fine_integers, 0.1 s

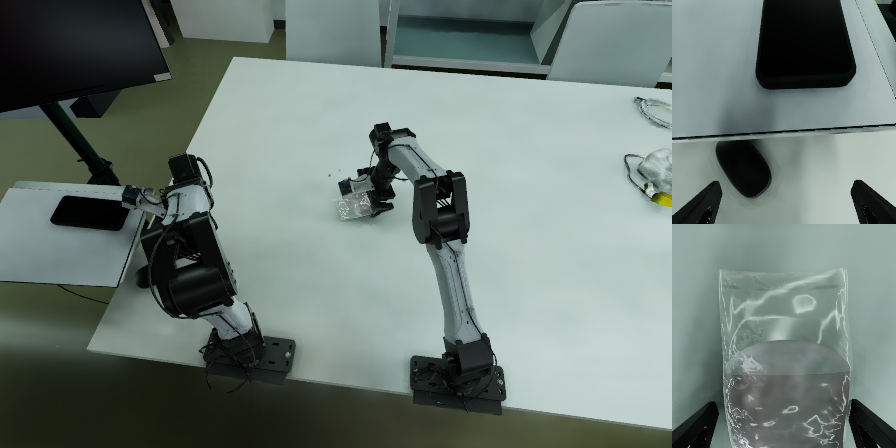R 458 -1 19, -2 27 -96, 91 40 10, 94. L 228 492 135, -3 77 -64, 100 4 0, 94. Camera -196 4 858, 55 8 -83, 13 -99 -1
45770,-109,1923,-16097,-24834,-3299,9398,22770,49219,13521,-16586,-17350,-7789,9379

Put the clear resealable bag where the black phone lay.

45532,-21,1143,-16094,-24834,-3109,5282,21158,48258,12758,-13617,-17754,-8717,9414
